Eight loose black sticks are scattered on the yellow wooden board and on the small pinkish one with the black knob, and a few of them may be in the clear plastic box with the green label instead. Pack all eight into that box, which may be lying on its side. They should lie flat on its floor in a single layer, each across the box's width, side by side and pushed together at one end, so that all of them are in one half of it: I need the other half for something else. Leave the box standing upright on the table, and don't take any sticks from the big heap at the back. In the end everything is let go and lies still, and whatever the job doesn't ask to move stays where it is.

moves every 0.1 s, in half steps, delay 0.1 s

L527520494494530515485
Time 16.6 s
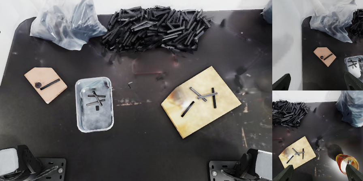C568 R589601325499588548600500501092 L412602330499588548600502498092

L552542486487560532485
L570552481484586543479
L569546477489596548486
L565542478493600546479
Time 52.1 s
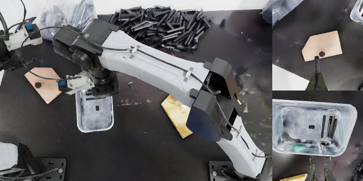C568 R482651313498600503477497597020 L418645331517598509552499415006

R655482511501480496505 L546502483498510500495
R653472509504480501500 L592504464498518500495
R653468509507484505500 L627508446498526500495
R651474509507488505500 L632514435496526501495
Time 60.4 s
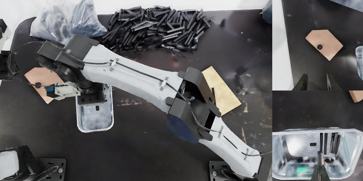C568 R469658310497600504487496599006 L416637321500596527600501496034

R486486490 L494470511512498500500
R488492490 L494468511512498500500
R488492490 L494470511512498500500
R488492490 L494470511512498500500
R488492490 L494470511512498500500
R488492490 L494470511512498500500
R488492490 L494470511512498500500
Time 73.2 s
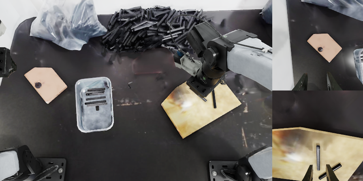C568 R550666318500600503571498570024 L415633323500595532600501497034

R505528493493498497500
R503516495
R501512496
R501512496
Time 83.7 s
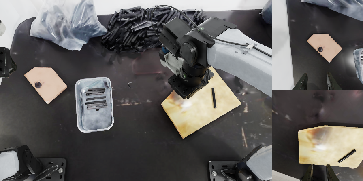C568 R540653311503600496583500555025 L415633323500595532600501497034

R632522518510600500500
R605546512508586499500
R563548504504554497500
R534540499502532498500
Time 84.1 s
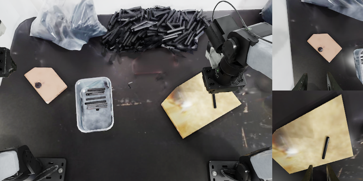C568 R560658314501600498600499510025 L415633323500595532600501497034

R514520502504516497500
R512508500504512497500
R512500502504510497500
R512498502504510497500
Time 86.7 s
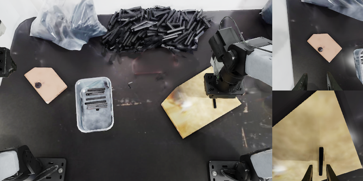C568 R563668314500600499600500501025 L415633323500595532600501497034

R508512499
R506506499
R506506499
R508506499
R508506499
R506506499
R506506499
R506506499
R506506499
R506504499
R506504499
R506504499
R506506499
R508506497
R506504499
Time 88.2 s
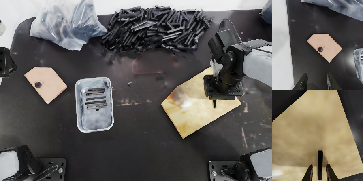C568 R563670314501600498600499500025 L415633323500595533600501497034

R504502501
hold
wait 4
R502500502502500500475
R500500502500500500475
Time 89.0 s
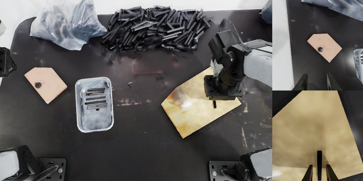C568 R563671314500600497600499500017 L415633323500595533600501497034

R502500500500500498492
R502500500500500498494
R502500500500500498495
R502500500500500498495
R491444505500486498495
R480388513500474498495
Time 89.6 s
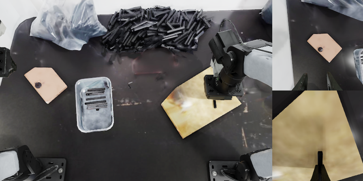C568 R563670313501600496600499500006 L415633323500595533600501497034

R426374521509442503495
R378388521517414507495
R343430494511396506495
R334456485507392505495
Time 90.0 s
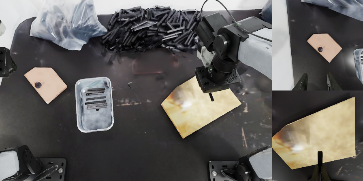C568 R551654314502600496596499529006 L415633323500595533600501497034

R331478481503396504495
R333482477502398502495
R330478475503404504495
R328476474503408506495
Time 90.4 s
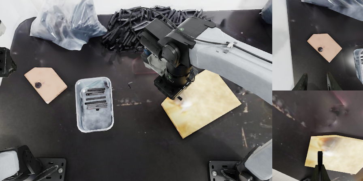C568 R523651311503600497566500575006 L415633323500595533600501497034

R328478474503414506495
R328480474503418504495
R328480472508420511495
R326482472513424518495
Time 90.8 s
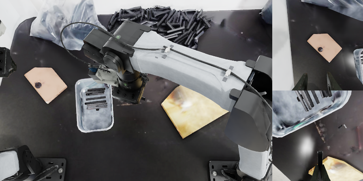C568 R498650307503600498532501595006 L415633323500595533600501497034

R354502472510432515495
R377524474507442509495
R430540480502462502495
R467540485502476500495
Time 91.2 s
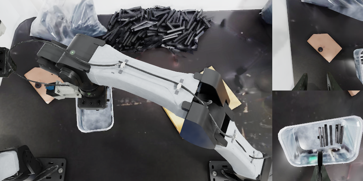C568 R471653304496600502496497600006 L415633323500595533600501497034

R486514488502486502495
R494502487502490502495
R496496486500492500495
R498494486500494500495
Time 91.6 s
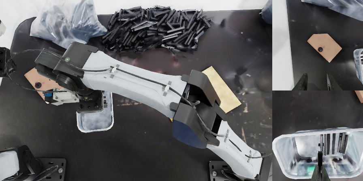C568 R469658304496600502491497600006 L415633323500595533600501497034

R496490486500494502495
R496490486500494502495
R496490486500494500495
R496490486
R496490488
R492490489502494502495
R492490489502494502495
R494490489502494502495
R496490486
R495524491499494494495
R493558495496494486495
R493572495496494486495
R493568493499494492495
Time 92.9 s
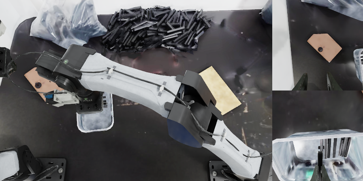C568 R469663304500600501490499600006 L415633323500595533600501497034

R495534493
R497514492
R498504490
R498500490
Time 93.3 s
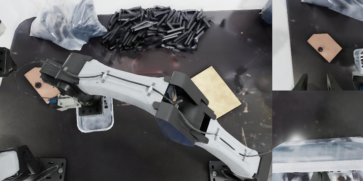C568 R469671305502600500490500599006 L415633323500595533600501497034

R498498490
R498496490
R497494490
R497494490
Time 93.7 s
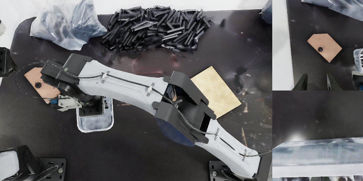C568 R469671304502600500490500599006 L415633323500595533600501497034

R497494490
R497494490
R497494490
R497494490
R497494490
R497492492
R495492493
R495490491
R493488493
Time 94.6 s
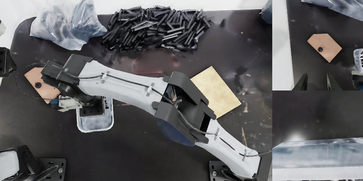C568 R469672304503600500489500599006 L415633323500595533600501497034

R493486493
R493488493
R493490493
R493490493
R495492491
R495490493
R495490493
R495490493
R495490493
R495490491
R495492493
R495492495
R498492498
R498492498
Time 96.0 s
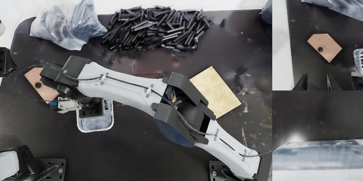C568 R469672303503600500488500599006 L415633323500595533600501497034

R498492498
R498492498
R498492498
R498492500
R498492498
R498492498
R498492500
R498490500
R496488501
R496490499
R498492500
R498492500
R498492498
R498492498
R498492500
R498492500
R498492498
R498492498
R498492498
R498492498
R498492498
R498492500
R498492500
R498492500
R498492500
R498492500
R498492500
R498492500
R498492502
R498492500
R498492500
R498492502
R498492502
R498492502
R498492502
R498492502
R498492500
R498492502
R498492502
R498492502
R498492502
R498492502
R498492502500502502514
R498492502500502502508
R498492502
R498492502
R498492502
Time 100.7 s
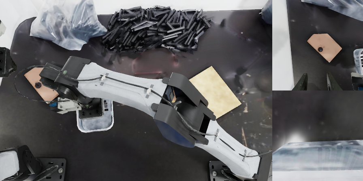C568 R469672303503600500488500599014 L415633323500595533600501497034

R498492502
R498492502
R500492484498502498494
R503494465497502494494
R499496470497500496490
R495498479500502500493
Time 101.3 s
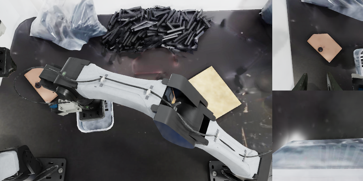C568 R469672301505600500487501599004 L415633323500595533600501497034

R497504492
R502514500
R504516497
R506516497
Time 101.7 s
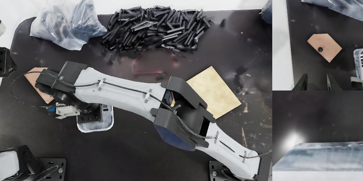C568 R468671299504600500486500599000 L415633323500595533600501497034

R508512497
R506512497
R506512497
R506512497
R506512497
R506512497
R506512497
R506512497
R506510497
R504508497
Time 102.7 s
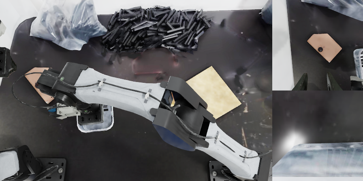C568 R469672299505600500488501599000 L415633323500595533600501497034

R502504498
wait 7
R500504510
R497504521501498504500
R497504531503498506500
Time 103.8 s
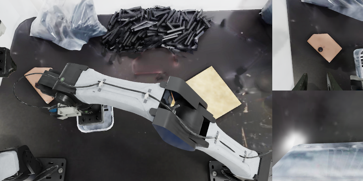C568 R469673299505600500488501599000 L415633323500595533600501497034

R498504537503498506500
R504504540503498504500
R505504546503498506500
R504504542
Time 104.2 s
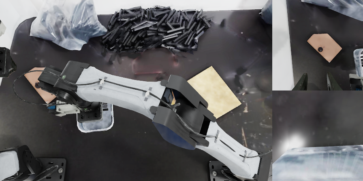C568 R467673302501600502488499599000 L415633323500595533600501497034

R507504535
R506502525
R503502520
R503502518
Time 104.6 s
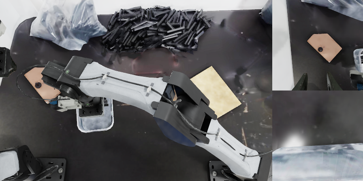C568 R468673305500600502488498599000 L415633323500595533600501497034

R503502518
R503502518
R501502518
R501500518
R500502516
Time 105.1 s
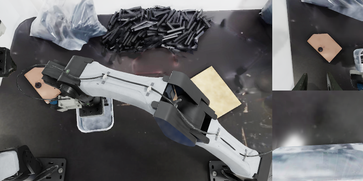C568 R468673306499600502488498599000 L415633323500595533600501497034

R500502512
R500504510
R502504512
R500504512
R502504510
R502504512
R502504512
R502504510
R502504510
R502504510
R502504512
R502504510
R500504510
R499504508
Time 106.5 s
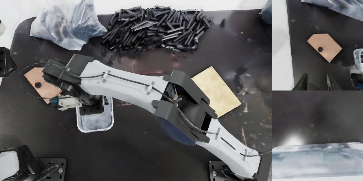C568 R468673306499600502487498599000 L415633323500595533600501497034

R499502508
R499504508
R499504508
R499504508
R501504508
R499504508
R499504508
R499504508
R499504508
R501506508
R499506508
R501506508
R501506508
R501506508
R503506495
R504506483497500494500
R498454486500500498500
R489398494501500504500
R488360498507500521500
R497356494511498531500
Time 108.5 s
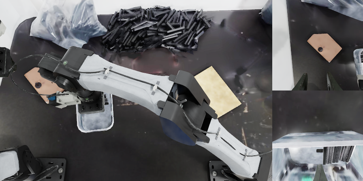C568 R469662306500600502487498599000 L415633323500595533600501497034

R551374478508500523530
R585378471506500523530
R567420478502500516518
R535462489499500508500
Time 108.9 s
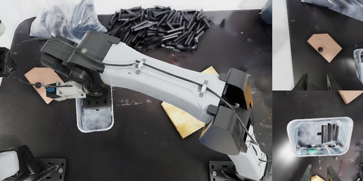C568 R476641303486599508488490599029 L415633323500595533600501497034

R508504497
R504526497493500495500
R502522498493498495500
R502522498493498495500
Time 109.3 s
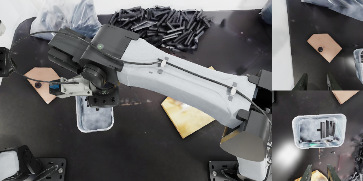C568 R479636302482598510489488599029 L415633323500595533600501497034

R502522498493498497500
R502522498493500497500
R502522498493500495500
R500518498493500497500
R500518498493500497500
R500518498493500497500
R500518498493500497500
R500518498493500497500
R500518498493500497500
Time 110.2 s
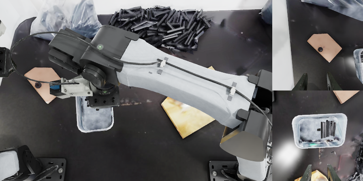C568 R479636302483598510489488599029 L415633323500595533600501497034

R500518498495500497500
R500518498
R500516500
R500518500
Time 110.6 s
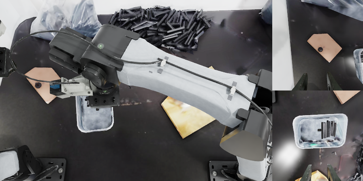C568 R479636302482598509489489599029 L415633323500595533600501497034

R476542504496500488471
R453568509495500481471
R435602512495500479490
R433620512496500484500
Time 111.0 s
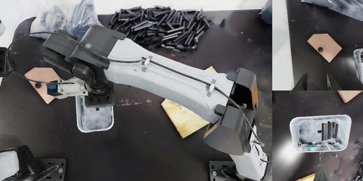C568 R475643304488599506488493599000 L415633323500595533600501497034

R456618503496500484500
R473608496495500483500
R483588495498500486500
R485574494498500488500
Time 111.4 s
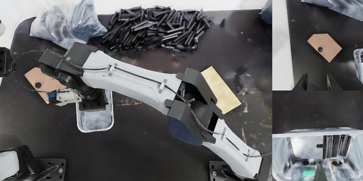C568 R470662306499600501488499599000 L415633323500595533600501497034

R487550494
R487538494
R487520492
R491514491
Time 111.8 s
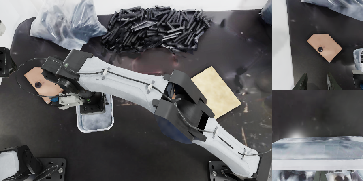C568 R469671306503600499488502599000 L415633323500595533600501497034

R494516489
R494516489
R494516489
R496516488
R496514488
R498516490
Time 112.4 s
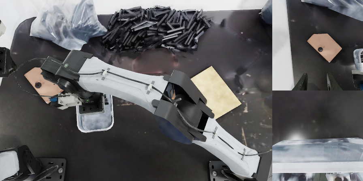C568 R469671306502600499488501599000 L415633323500595533600501497034

R501514494
R501514494
R501514494
R501514494
R501514494
R501514496
R501512496
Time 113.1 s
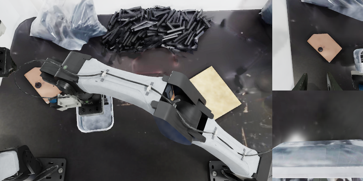C568 R468671305502600499488501599000 L415633323500595533600501497034

R502512498
R502510498
R501512496
R501510496
R501510496
R501510496
R501510496
R501510496
R502510498
R503514495
R503514495
R504510497
R500502498
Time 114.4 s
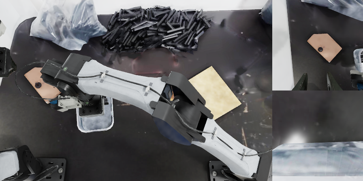C568 R469673305503600499488501599000 L415633323500595533600501497034

hold
hold
hold
hold
R496496501
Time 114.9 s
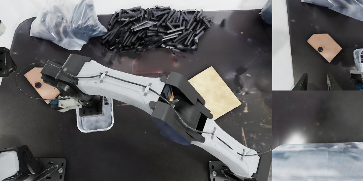C568 R469673305503600499488502599000 L415633323500595533600501497034

R494494503
R496494503
R498496502
hold
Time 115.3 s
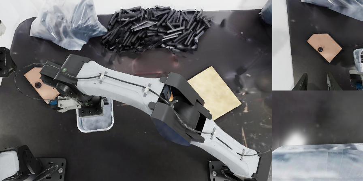C568 R468673305503600500488501599000 L415633323500595533600501497034

hold
R498498510503500504500
R497498519
R499498522503500504500
R500496526503500506500
R498496527503500506500
